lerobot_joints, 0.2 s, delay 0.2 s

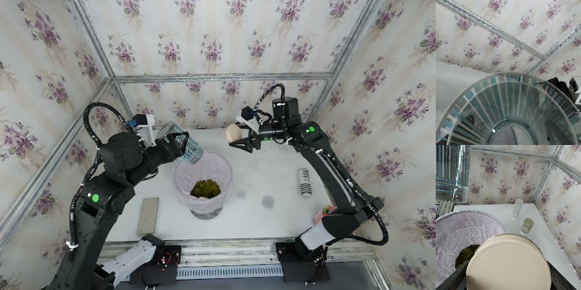R joints 26 91 109 -49 -43 -31, 308 -19 418, 26 89 -38, 96 -22 16, 75. L joints -25 57 91 -47 4 -38, 241 169 474, 85 -48 -23, -26 -75 60, 76. Camera -127 53 878, 64 -2 -77, -2 -100 0
{"right_j1.pos": 26.3, "right_j2.pos": 91.2, "right_j3.pos": 109.1, "right_j4.pos": -49.2, "right_j5.pos": -42.7, "right_j6.pos": -31.5, "right_grip.pos": 80, "left_j1.pos": -25.4, "left_j2.pos": 56.7, "left_j3.pos": 90.8, "left_j4.pos": -47.3, "left_j5.pos": 3.9, "left_j6.pos": -38.2, "left_grip.pos": 81}

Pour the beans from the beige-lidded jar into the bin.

{"right_j1.pos": 26.0, "right_j2.pos": 93.9, "right_j3.pos": 108.7, "right_j4.pos": -55.9, "right_j5.pos": -42.1, "right_j6.pos": -32.2, "right_grip.pos": 63, "left_j1.pos": -34.3, "left_j2.pos": 59.3, "left_j3.pos": 95.5, "left_j4.pos": -48.4, "left_j5.pos": -8.5, "left_j6.pos": -29.4, "left_grip.pos": 63}
